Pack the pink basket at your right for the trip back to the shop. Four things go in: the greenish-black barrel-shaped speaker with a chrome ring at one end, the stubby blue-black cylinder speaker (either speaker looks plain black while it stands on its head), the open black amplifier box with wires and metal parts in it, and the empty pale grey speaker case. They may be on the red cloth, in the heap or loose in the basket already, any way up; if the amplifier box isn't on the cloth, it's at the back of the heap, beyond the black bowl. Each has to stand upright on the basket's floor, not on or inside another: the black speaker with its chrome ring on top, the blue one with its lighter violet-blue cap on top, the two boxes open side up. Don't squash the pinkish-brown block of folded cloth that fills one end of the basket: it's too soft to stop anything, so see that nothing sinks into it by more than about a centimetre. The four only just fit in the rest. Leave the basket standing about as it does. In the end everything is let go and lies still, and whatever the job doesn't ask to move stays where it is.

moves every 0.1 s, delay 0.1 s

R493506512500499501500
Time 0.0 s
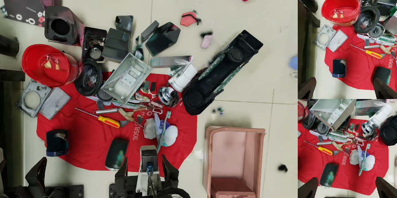C597 R508601205499589546600500503092 L433600207500588547600501500092

R486512524
R475519541500499503486
R469524549499500504486
R462522561502502504469
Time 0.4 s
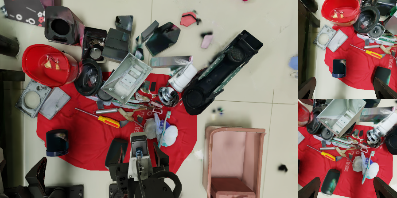C597 R500605217494588548600502508079 L433600207500588547600501500092

R458519569506504504476
R455519572508506505465
R455518572508507505476
R455520571508508505478
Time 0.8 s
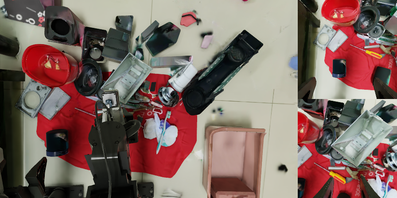C597 R484614242490584554599506510032 L433600207500588547600501500092

R455522573509508505489
R456526571510508505495
R458529568510509506500
R466534559509508507500
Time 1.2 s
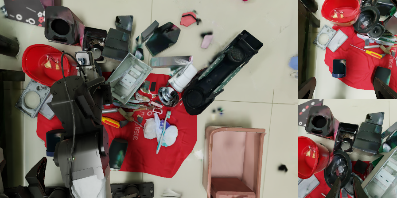C597 R467624266488577563599510507021 L433600207500588547600501500092

R472536552508508508500
R484535541505507508500
R490532535503505507500
R495521526503504505500
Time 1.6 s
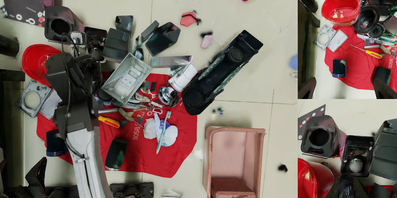C597 R460639280486572568599517502021 L433600207500588547600501500092

R498511522503502503500
R498501514502502502500
R498495511503501502500
R498494507502501502500
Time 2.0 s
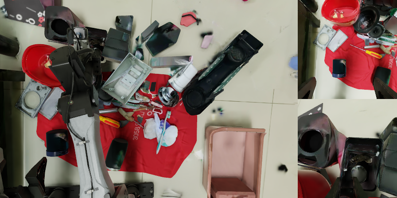C597 R459643284486571569598518501021 L433600207500588547600501500092

R499496505
R498496505
R498498505
R498498505
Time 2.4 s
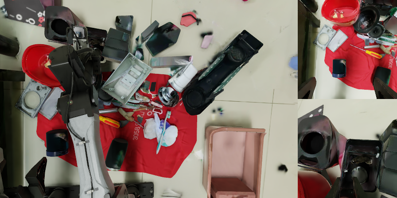C597 R459642285486571569598518501021 L433600207500588547600501500092

R499498505
R499498505
R499498504
R498499504
R498499504
R499499504
R499499504
R498499504
R498499504
R499499504
R499499504
R498499504
R498499504
R499499504
R499499504
R499499504
R498499504
R498499503
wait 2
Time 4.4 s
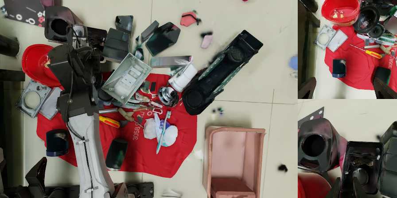C597 R458642286486570570598519501021 L433600207500588547600501500092

hold
R502498501501496495500
R504497502502492491500
R506494503504486483500
R508493503505482477500
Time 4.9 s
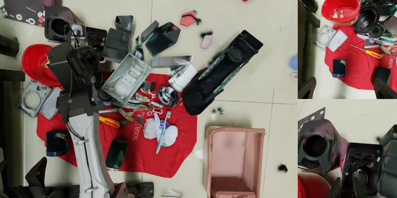C597 R458641286485570570599514506021 L433600207500588547600501500092

R511494505506477470500
R513494506507473465500
R514496507507471461500
R514498507507469459500
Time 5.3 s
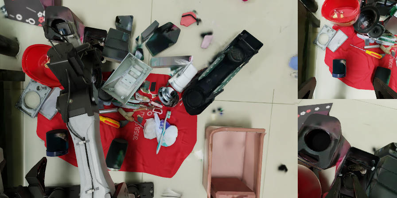C597 R460639288486569571594486531021 L433600207500588547600501500092

R513501508506469458500
R512501508506468457500
R512500508506469458500
R511498508507470459500
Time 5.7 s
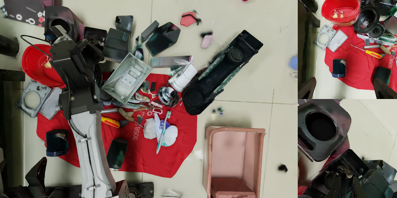C597 R462640290489568573563448558021 L433600207500588547600501500092

R511498510506473462500
R511500511505475465500
R509508516504481472500
R508515519502486478500
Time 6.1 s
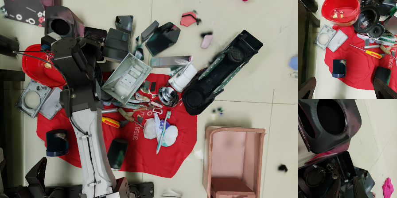C597 R463640294491566575531430565021 L433600207500588547600501500092

R505516518501491486500
R502513513500495492500
R502506506500497495500
R503500502500499497500
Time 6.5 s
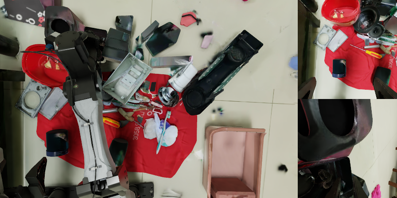C597 R462644298491566575522428566021 L433600207500588547600501500092

R503498501
R503500500
R504502500
R504504499
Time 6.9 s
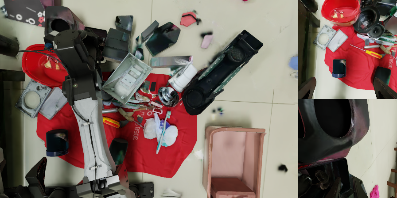C597 R462643299491565576521427565021 L433600207500588547600501500092

R504504499
R504504499
R504504499
R504504499
R503504499
R504504499
R504504499
R504504499
R504504499
R504503499
R503503499
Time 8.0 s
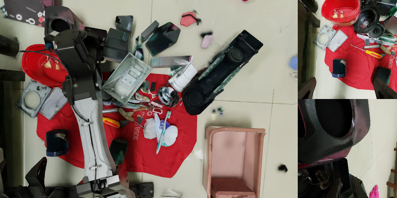C597 R462643299491565575521427565021 L433600207500588547600501500092

R503503499
R502502500
R502502500
R502502500
R502501500
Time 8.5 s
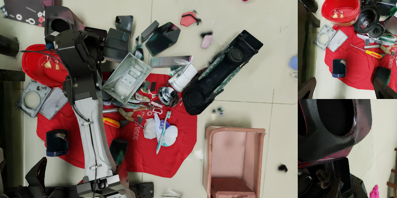C597 R462644298491566575520428566021 L433600207500588547600501500092

R502500500
hold
hold
hold
hold
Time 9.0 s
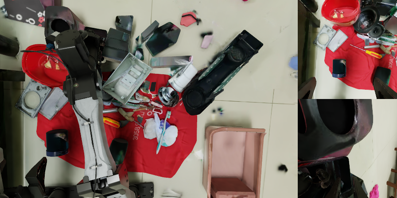C597 R463644299492566575520427566023 L433600207500588547600501500092

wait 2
R500503503500500500507
R500506505500500500507
R500507506
R501507506
R500505506
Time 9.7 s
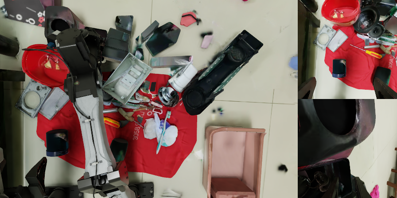C597 R463646300493566575520428566027 L433600207500588547600501500092

R500503507
R500504507
R500505507
R500506506
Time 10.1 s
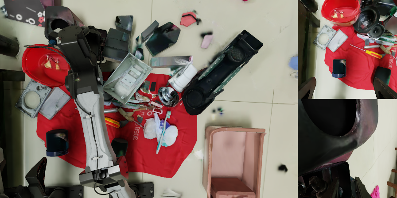C597 R463648303493566575520427566027 L433600207500588547600501500092

R499505506
R499505505
R498504505
R498505505
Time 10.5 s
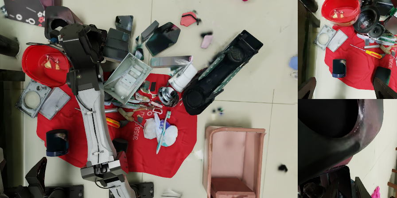C597 R463650304493566575520427566027 L433600207500588547600501500092

R498505504
R498505503500499500492
R498504502499499500492
R498503502500499501494
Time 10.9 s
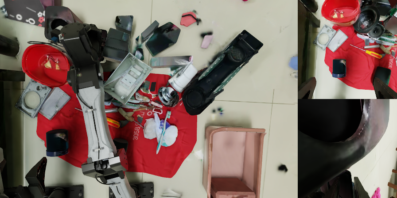C597 R463651305493567574520428566020 L433600207500588547600501500092

R498503502
R497500500
R497497500
R497497500
R497497500
R497497500
R497497500
R497497500
R497497500
R497497500
R497497500
R498497500
R497497500
R497497500
R498497500
R497497500
R498497500
R498497500
R497497500
R497497500
R498497500
R497497500
R497497500
R497497500
R498497500
R497497500
R498497500
R498497500
R498496500501500501491
R498495500501500501491
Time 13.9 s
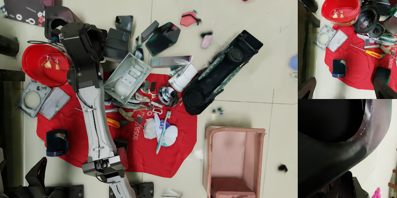C597 R463651305493567574520428567020 L433600207500588547600501500092

R498491501502500501489
R498487502
R496476501504500501490
R494467500505500502490
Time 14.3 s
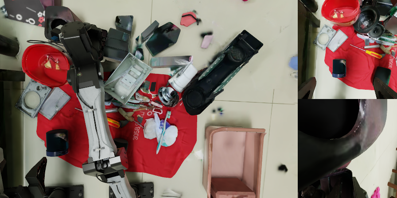C597 R464649306494566575520427566015 L433600207500588547600501500092

R494470497504499501491
R494467496504498500492
R494464495505497498486
R494460494505496497487
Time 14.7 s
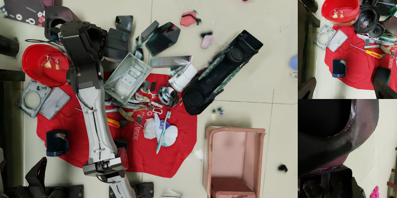C597 R464648305493566574520428566014 L433600207500588547600501500092

R493458492505495496487
R493456491505495495490
R494455492506495495490
R495453493506496495490
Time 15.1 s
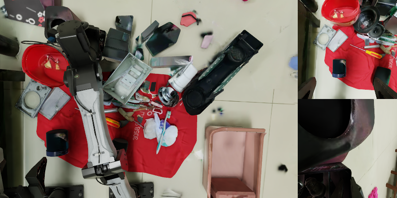C597 R463645304492567574516428567011 L433600207500588547600501500092

R496454493506497496490
R496452493507498497490
R497452494507498497491
R497451494507499497491
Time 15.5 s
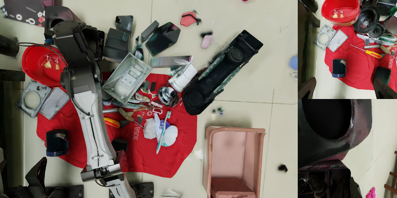C597 R462643302492568573514429569009 L433600207500588547600501500092

R497451495508499498491
R498451497509499498492
R500463497506500498492
R502474497503500498492
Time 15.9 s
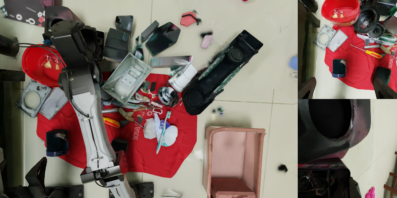C597 R462642301492569572513429570008 L433600207500588547600501500092

R502473498504500498492
R501475501505500498493
R500477501505500499493
R499477501505500499493
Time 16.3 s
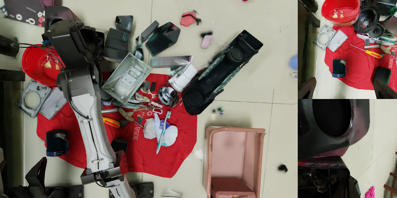C597 R462640300492570571512430570007 L433600207500588547600501500092

R499479501505500499494
R499479501505500499494
R499479501505500499494
R499479501505500499494
R499480501505500499494
R499479501505500499494
R499480501505500499494
R499479501505500499494
R499480501505500499494
R499479501505500499494
R499480501505500499494
R499480501505500499494
R499480501505500499494
R499480501505500499494
R499480501505500499494
R500482500504500499494
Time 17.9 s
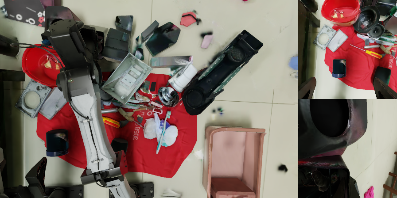C597 R462639301492569572512429569006 L433600207500588547600501500092

R501484499503500499494
R501485499
R501485499
R501485499
R501485499
R499471495505500499494 L497517500492500501500
R497457492508500499494 L494533501484499502500
R496450490509500499494 L490553501474499502500
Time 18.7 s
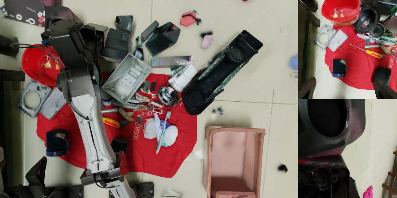C597 R463638300493568573512428569006 L432603207498591542600502501092

R494445490511499498495 L489565501467500502500
R494444491512499499500 L487574500463501500500
R493443489512499499500 L487578499460501499500
R493442490513499499500 L488575497462501497500
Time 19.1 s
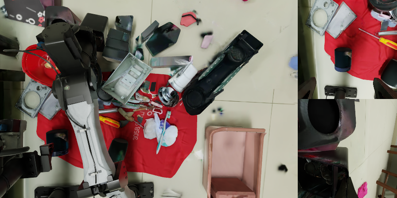C597 R463631298495564577509424564003 L427626208495600503600505503092

R494440490514500500497 L490568497465501496500
R494440490514500500497 L492553498473501496500
R494441489513499500497 L494542500479501496500
R493442488512499500497 L497529501486501496500
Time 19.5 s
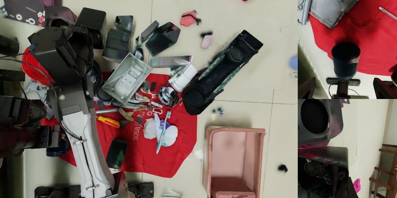C597 R462621297496557582508418557003 L423648208498595468600503502092

R493443488512499500497 L498521502490501497500
R493440486513499500497 L500509503495500498500
R492437483513499500497 L501502504
R500431473510502505497 L501498504
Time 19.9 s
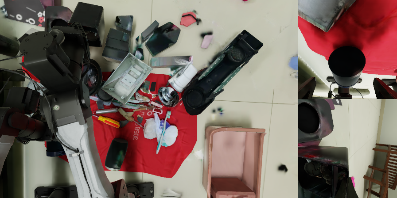C597 R462613294497551586506414552003 L422653207499592460600502501092

R508427465508505510497 L501498504
R526427455505510520497 L501499503
R541429451503514529497 L501499503
R548435449501517535497 L500500502
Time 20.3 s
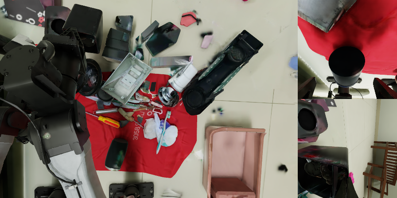C597 R467598283497552585518416552003 L423653208499592461600502501092

R553441451501520539497
R548449451501520541497
R541454450502519542497
R539467448499518540497
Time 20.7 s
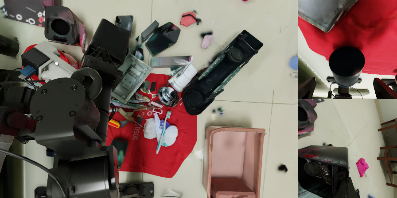C597 R491584266502556583560433544003 L422653208499592460600501501092

R540477447497518537497
R541489447495518535497
R541496449494518533497
R539501450494519532497
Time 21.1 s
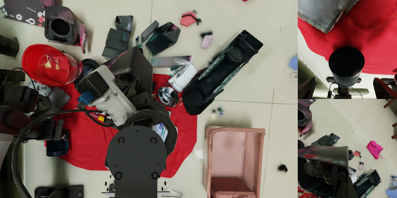C597 R508583251504565576583455534003 L423653208500592460600501502092

R537502451495520531497
R536502451497521529497
R535503450498521528497
R535503451499522527497
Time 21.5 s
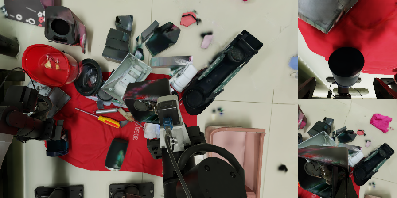C597 R527588235507574567597479512003 L423653208500592460600501502092

R534505452499523526497
R533506454500524525497
R533508455500524524497
R535512456501525524497
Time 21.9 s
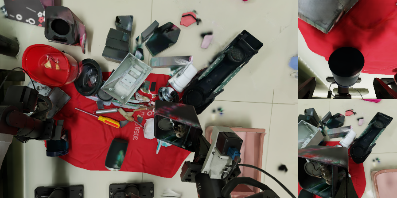C597 R545593217511581558598499482003 L423653208500592460600501502092

R537516459501526523497
R538516460502526523497
R538516461503526522497
R541516463504526521497
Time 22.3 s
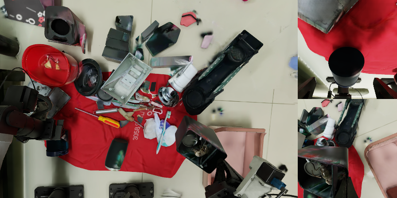C597 R564599197516586548584514448003 L423653208500592460600500502092

R544512464505527518497
R544511463507527517497
R544511463508527515497
R539513465508525514497
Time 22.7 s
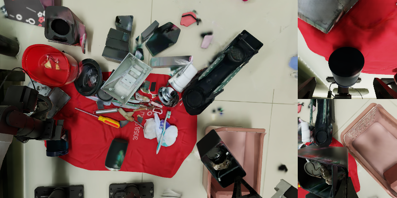C597 R579604183519589542564521426003 L423653208500592460600500502092

R537514468507524513497
R532514475506520511497
R529514480504518509497
R521515489503513509497
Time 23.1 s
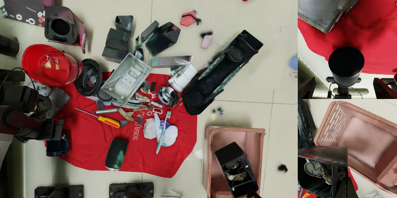C597 R592611170520591536543525413003 L423653208500592460600500502092

R515515495503510509497
R507510502504507507497
R503503505505505505497
R501498507506503503497
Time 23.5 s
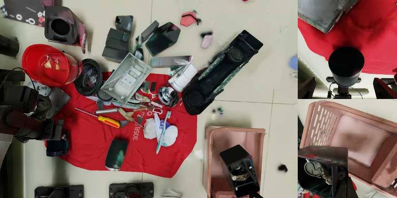C597 R596615167518593532535524410003 L423653208500592460600500502092

R500497508506502503497
R500497508506502503497
R500498508506502503497
R500499508506502503497
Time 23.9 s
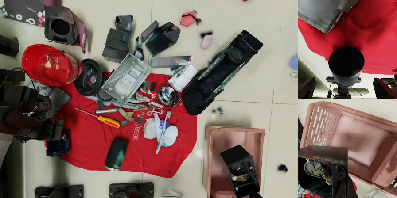C597 R596615167518593532535524410003 L423653208500592460600500502092

R500499508506501503497
R500499508506501503497
R500499508506501503497
R500499508506501503497
R500499508506501503497
R500499508506501502497
R500498506505501502497
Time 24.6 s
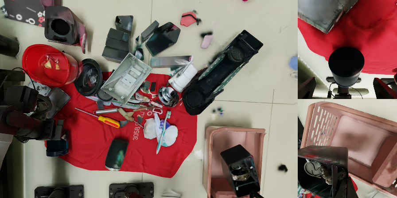C597 R596615168517593533534526410003 L423653208500592460600500502092

R499498504504501501497
R500499503
R500499503
R500499502
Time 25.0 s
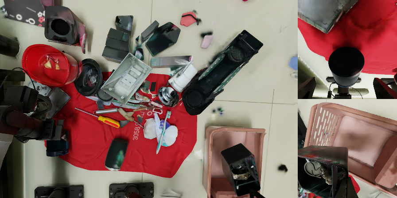C597 R596615169517592535533528410003 L423653208500592460600500502092

R500499502
R500499502
R500499502
R500499502
R500499502
R500499502
R500499502
R500500502
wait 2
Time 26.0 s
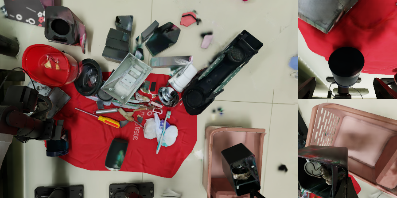C597 R596615169516592536533530410003 L423653208500592460600500502092

hold
hold
R507513494497503502497 L501501497501501500500
R514525487494506504497 L501503493502502499500
R519537481491509506497 L502504491503502499500
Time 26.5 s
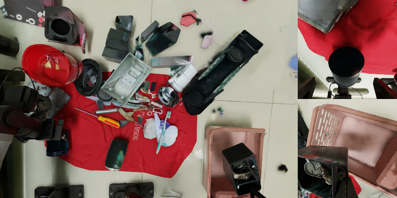C597 R597616169517592536532530410003 L423653208500592460600500501092

R521545475488510507497 L502503489503503499500
R521545473486511506497 L503500491505503499500
R520542472486511505497 L503499492506503499500
R520540472486511504497 L503501491505503500500
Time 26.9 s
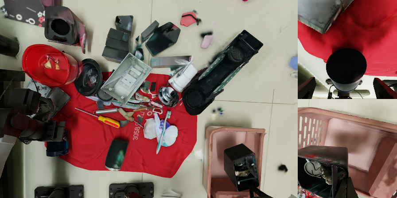C597 R607630162516596524520521404003 L423657206500592462600500500092

R520539472486511504497 L503503490504502500500
R519541472485511504497 L503506490503502500500
R519542471485511503497 L503507490502502500500
R517540473486510501497 L503511489
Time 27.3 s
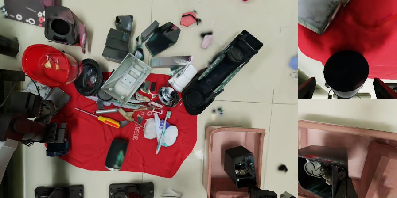C597 R613640157516598514511513401003 L422660204500593462600500500092

R513539474488509501497 L503514488502502500500
R504532480490506502497 L502515489
R499525486492504502497 L501514492502501500500
R496515490494502502497 L501507495
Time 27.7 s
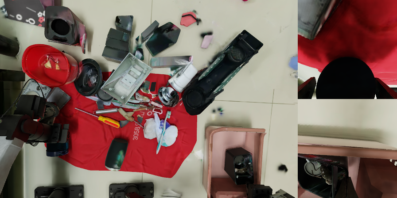C597 R618649153518598508504507400003 L422666202500593463600500500092

R496510492494501501497 L501502494
R499506493495501500497 L502500495
R501502495495500499497 L502499495
R501502495495500499497 L502499495
